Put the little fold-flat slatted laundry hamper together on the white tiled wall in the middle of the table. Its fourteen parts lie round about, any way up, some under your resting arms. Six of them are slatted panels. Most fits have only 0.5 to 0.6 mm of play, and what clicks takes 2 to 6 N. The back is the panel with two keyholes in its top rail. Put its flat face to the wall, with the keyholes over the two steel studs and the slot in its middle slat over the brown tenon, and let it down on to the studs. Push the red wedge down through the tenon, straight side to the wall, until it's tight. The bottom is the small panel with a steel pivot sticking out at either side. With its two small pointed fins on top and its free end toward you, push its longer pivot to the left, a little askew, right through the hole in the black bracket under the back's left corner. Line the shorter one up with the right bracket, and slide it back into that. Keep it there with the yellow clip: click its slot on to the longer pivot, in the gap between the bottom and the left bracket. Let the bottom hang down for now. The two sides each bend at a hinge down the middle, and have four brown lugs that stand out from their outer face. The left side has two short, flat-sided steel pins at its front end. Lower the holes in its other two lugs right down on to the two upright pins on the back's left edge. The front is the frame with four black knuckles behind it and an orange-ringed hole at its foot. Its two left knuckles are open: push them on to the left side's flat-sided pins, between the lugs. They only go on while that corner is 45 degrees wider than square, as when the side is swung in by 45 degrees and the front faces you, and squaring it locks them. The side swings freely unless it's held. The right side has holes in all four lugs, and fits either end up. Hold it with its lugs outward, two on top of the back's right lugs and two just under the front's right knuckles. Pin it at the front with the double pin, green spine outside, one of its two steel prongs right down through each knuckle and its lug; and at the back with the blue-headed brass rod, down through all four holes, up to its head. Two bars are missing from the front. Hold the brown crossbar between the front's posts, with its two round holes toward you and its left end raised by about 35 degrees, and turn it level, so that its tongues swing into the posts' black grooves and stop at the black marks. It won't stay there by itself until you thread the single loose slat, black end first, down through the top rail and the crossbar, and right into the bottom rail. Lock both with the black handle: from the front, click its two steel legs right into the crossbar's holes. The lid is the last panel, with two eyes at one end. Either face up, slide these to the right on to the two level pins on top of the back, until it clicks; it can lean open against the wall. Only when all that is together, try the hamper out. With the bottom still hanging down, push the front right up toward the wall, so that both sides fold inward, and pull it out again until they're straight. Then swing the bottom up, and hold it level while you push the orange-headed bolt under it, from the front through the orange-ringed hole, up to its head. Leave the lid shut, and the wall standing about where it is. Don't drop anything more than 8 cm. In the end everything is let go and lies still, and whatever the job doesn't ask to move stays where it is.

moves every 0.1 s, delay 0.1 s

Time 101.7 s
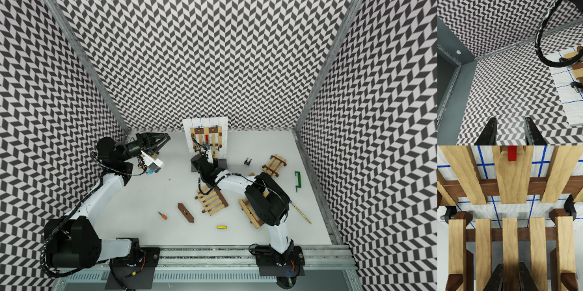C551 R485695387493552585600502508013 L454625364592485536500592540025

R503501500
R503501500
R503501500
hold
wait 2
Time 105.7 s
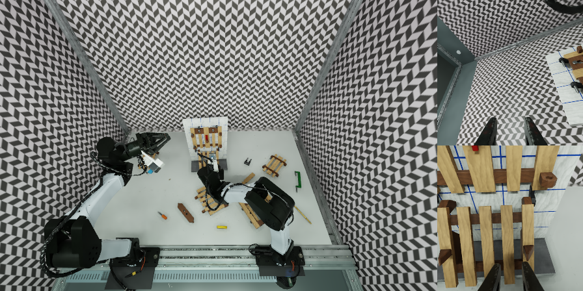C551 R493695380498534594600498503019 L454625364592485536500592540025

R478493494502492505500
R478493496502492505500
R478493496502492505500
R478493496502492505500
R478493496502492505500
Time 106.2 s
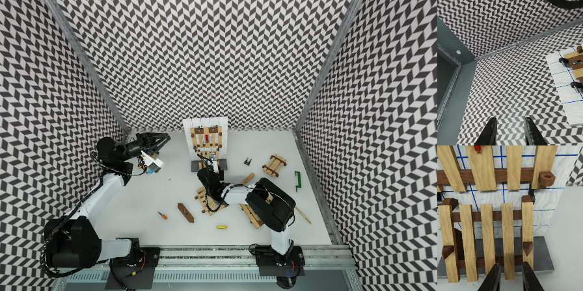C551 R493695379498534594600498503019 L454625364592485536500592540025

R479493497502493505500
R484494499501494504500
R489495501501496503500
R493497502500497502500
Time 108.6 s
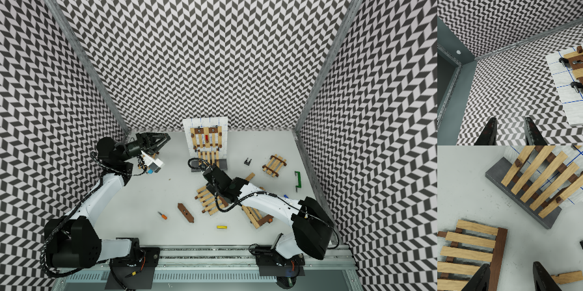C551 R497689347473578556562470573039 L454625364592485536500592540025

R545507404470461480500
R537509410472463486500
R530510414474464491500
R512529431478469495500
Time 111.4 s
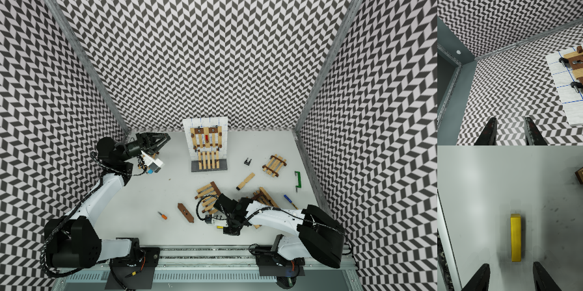C551 R508719307476597500506501600039 L454625364592485536500592540025

R490508504502499503500
R493507503
R492505503
R492505503
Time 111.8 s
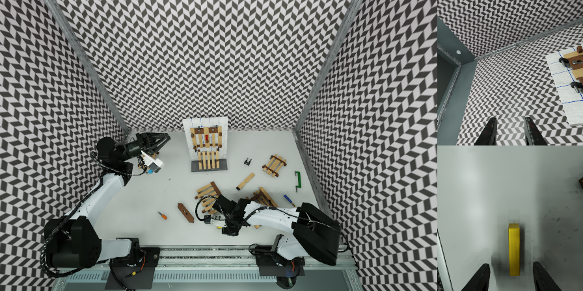C551 R506722307476597500505501600039 L454625364592485536500592540025

R493507503
R494507502
R495504503
R495503503
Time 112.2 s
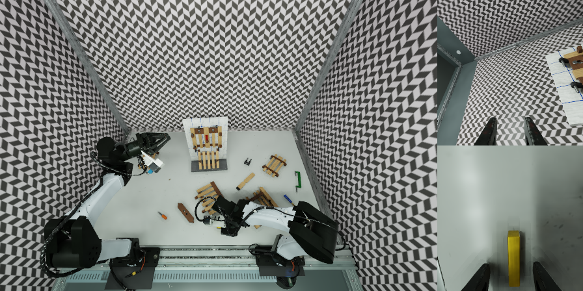C551 R505723307475597501505501600039 L454625364592485536500592540025

R497503502
R497503502
R498503501
R498503501
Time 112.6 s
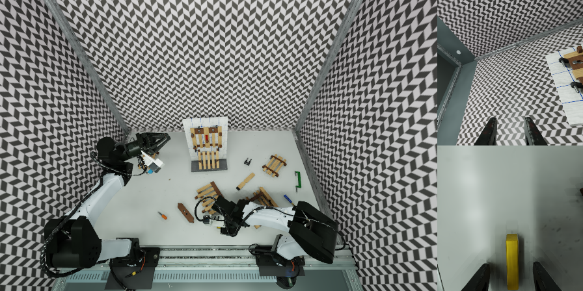C551 R505723307474597501505500600039 L454625364592485536500592540025

R498503501
R499503501
R499503501
R499503501
R499503501
R499503500
R499503501
R499503501
R499503501500500500461
R499503500500500500461
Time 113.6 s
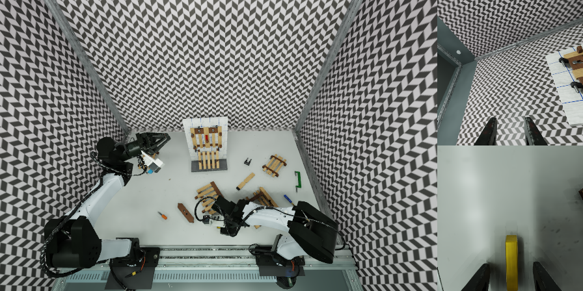C551 R504723308473596501505500600019 L454625364592485536500592540025

R501502499500500499482
R503502499500500498492
R503502499499500498492
R503502499499500499492
R502502498
R502502498
R503502498
R503502498
R502502498
R503502499
R503502498
R502502498
R503502499
R503502498
R502502498
R503502498
R503502498
R511492494497500495492 L501505501480502495515
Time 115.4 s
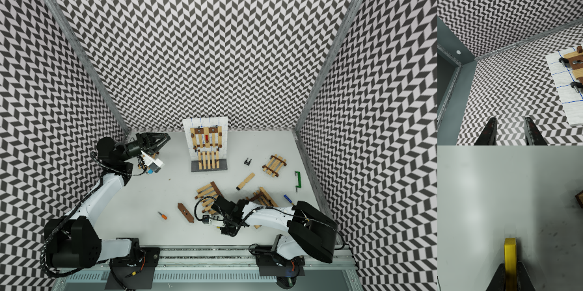C551 R504723308473596502505500600010 L454625364592485536500592540025

R520483490495500491492 L501510503461504489515
R520464490496499491492 L501513502443505484508
R516447493498498494492 L501512500434504480500
R498422509507496506492 L501510498431503479500
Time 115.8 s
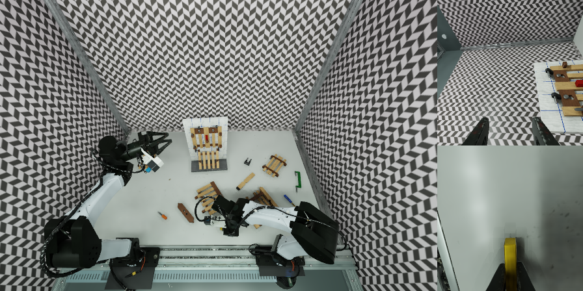C551 R508718305480598497505504600010 L454630366592490538511599497039

R487407521514493513492 L501508496432502478500
R470404544528490523492 L501507495433501478500
R456406565539488530492 L501508495433500477500
R454419580547490531492 L501507493433499477500
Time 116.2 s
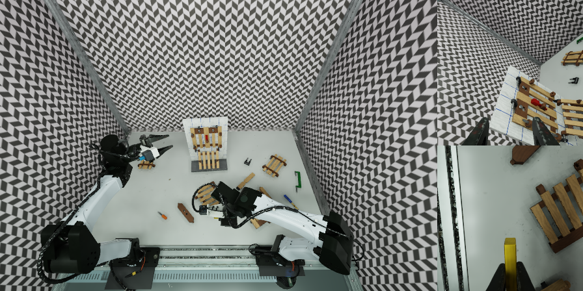C551 R498691315459590513498485599010 L454635365591498541530573438039

R450422589552492531492 L501507492434499477500
R456421592557495530492 L502507490434498477500
R463421592559497527492 L503508490434497477500
R479425586559501522492 L504507489435496478500
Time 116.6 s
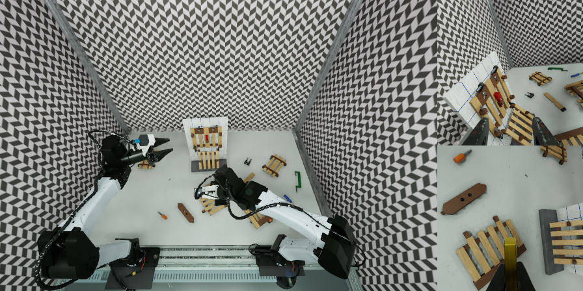C551 R486676339436563544501444583010 L453639363590505543542512410039

R489423580559504520492 L505507488435496478500
R502427567555507517492 L506506488436495478500
R511431556551509514492 L506504487437494478500
R515447541538509510492 L508504487438492478500
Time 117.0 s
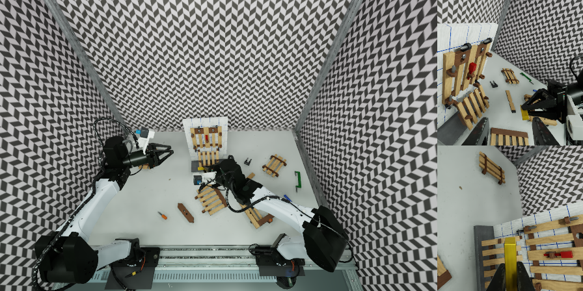C551 R484668360431531566511415551010 L454645361589515543544447427039

R516461530527508507492 L508503488439491479500
R512470518517506505492 L510503490439489479500
R509477511511505504492 L511503493440487480500
R507479507508504504492 L517504499444486481500
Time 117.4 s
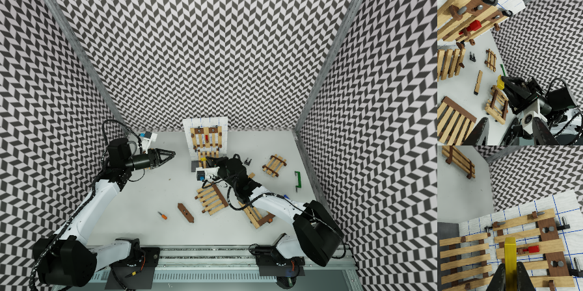C551 R486664366433518572514408537010 L456650358588524540534408480039

R506481506507504504492 L521504504448485482500
R506481506506504503492 L532504512461488487500
R506481506506504503492 L539506520472491490500
R506481506506504503492 L539505517486497495500
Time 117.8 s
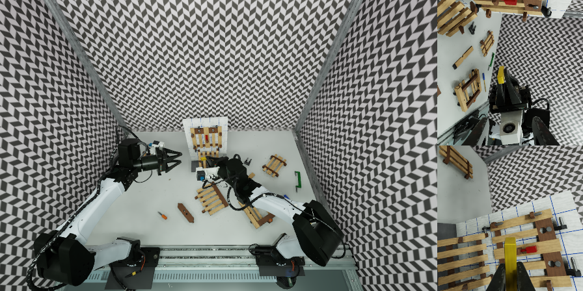C551 R486664366433518572515408536010 L466655358588532537522407528039

R506481506506504503492 L533502512496501497500
R506482505505503503492 L520492508503501498500
R505484504504503503492 L511484506506501497500
R503486503503502503492 L506481506507500497500
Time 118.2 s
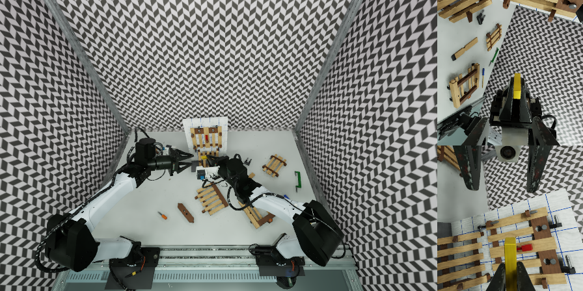C551 R487662367435515574516407533010 L473660360588535534522410537039

R501488501503501502492 L505482505507500497500
R500490500 L505484504507501498500
R500491499 L505484503506501498500
R500492499 L505486503506501498500
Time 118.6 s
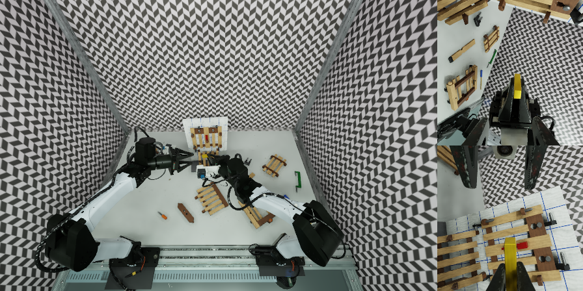C551 R488661367436513575518407531010 L473657361588533535520409535039

R500495500 L503491502504501499500
R499498500 L502497501
hold
R499502500
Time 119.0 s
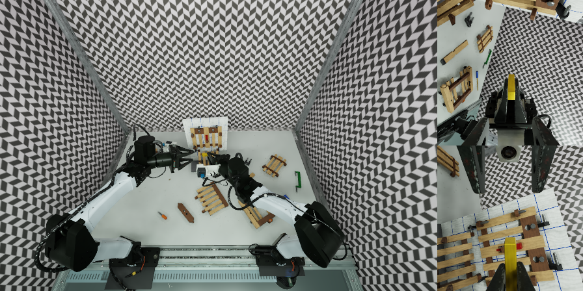C551 R488659367435511575519407530010 L474655361588531536519407531039

R499502500 L500502500
R499502500
R499503500
R499503500
R499503500
R500503500
R500503500
R499502500
R500502500
R500502500
R500502500
R500502500
R500502500
R500502500
R500502500
R500502500
R500502500
L509502502
L516502504
L521502505
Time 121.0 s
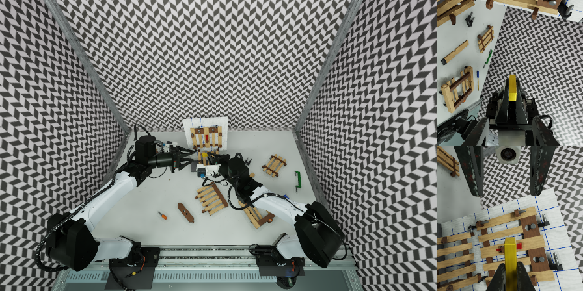C551 R488659367435512575519407530009 L476656361588532534521408532039

L514498506
L510496507502497498500
L508494508503497497500
L510495508502497497500
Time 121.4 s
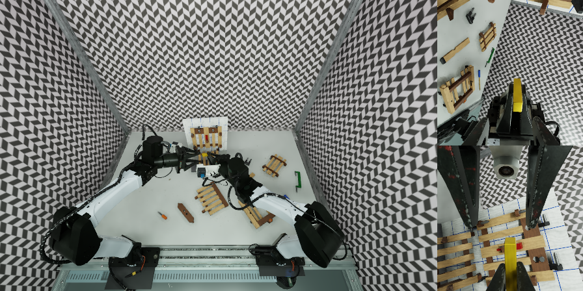C551 R488659367435512575519407530009 L481657362588532534522408532039

L509497507502498498500
L508498507
L508496507502498498500
L509495507502498498500
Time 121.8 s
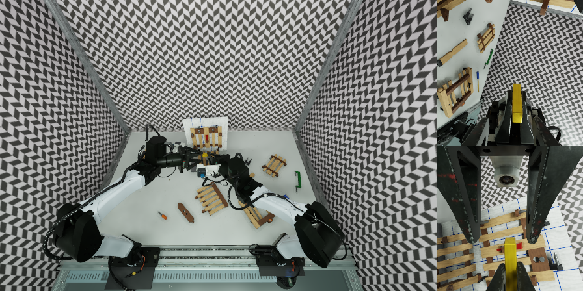C551 R488659367435512575519407530009 L483659363588532534521408532039

L508495506501498498500
L505494505
L502494504
L501494503
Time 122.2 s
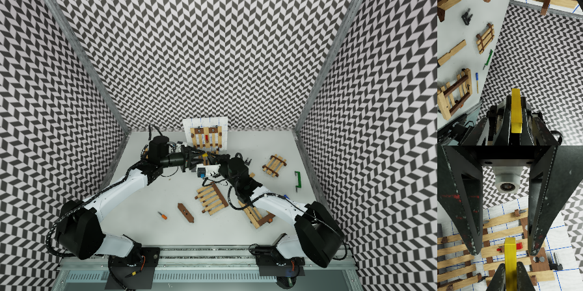C551 R488659367435512575519407530009 L485659364588532534521408532039

L501494503
L501494503
L501495502
L501497502
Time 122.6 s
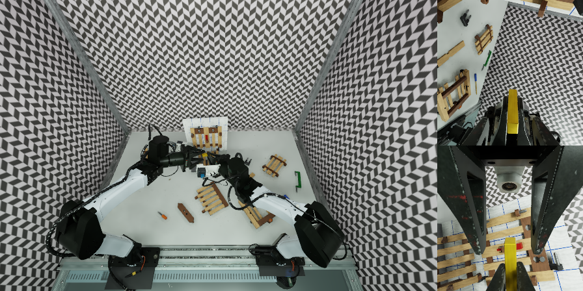C551 R488659367435512575518407530009 L485658365588531536520407532039

L501498501
hold
hold
hold
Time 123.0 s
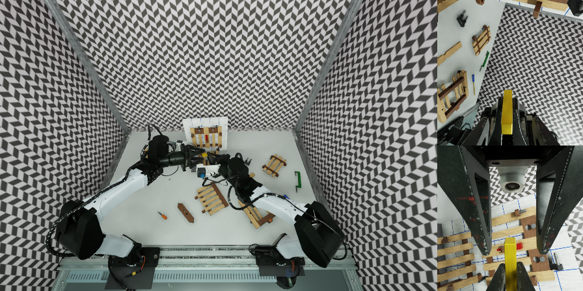C551 R488659367435512575518407530009 L485657365588530536519407531039

hold
hold
L500501499500500500461
L500501499500500500461
L500501500500500500483
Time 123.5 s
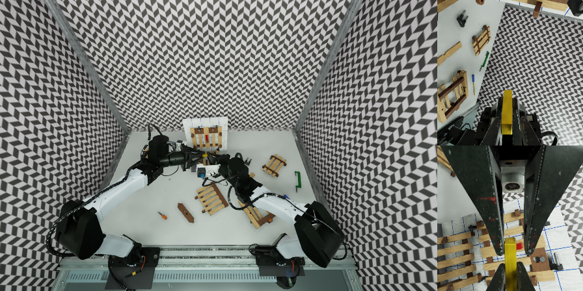C551 R488659368436511576519406530009 L485657365588531536519407532009

R500502499 L500500500501500500492
R500502499 L500500499501500500492
R500502499 L500500500501500500492
R500502500
R500502500
R500502500
R500502499
R500502500
R500502500
R500502500
R500502499
R500502499
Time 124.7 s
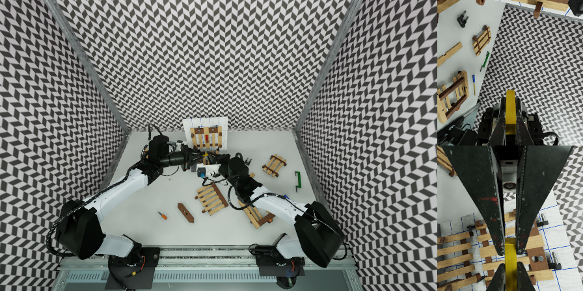C551 R488659368436511576519407530009 L485657365588530536519407531009

hold
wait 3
R500501500499500500514
R500501500500500500513
R500501500500500500511
